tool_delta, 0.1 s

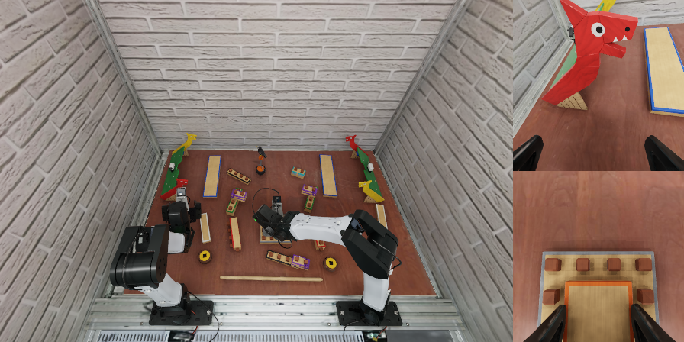R 80 861 423, 1 84 55, 100 0 0, 62. L -301 827 495, -28 43 86, 96 20 21, 93. Camera 903, 0 78 63, 100 0 0

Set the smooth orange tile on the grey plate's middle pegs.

R500500500500500500514 L500500500
